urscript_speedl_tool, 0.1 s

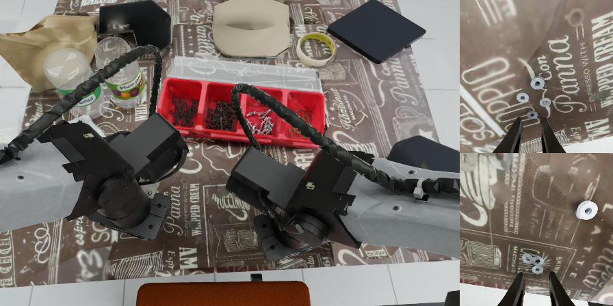R 99 539 98, -1 100 0, 95 1 31, 27. L -130 535 125, 0 100 1, 96 0 -30, 22. Camera 559, 2 90 43, 100 -2 0

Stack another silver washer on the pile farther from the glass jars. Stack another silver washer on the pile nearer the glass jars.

speedl(in_tool([-0.004, 0.016, 0.026, -0.05, -0.10, 0.01]), a=5) # right
rq_move(179) # right
speedl(in_tool([-0.014, -0.005, 0.024, 0.09, -0.06, 0.04]), a=5) # left
rq_move(190) # left
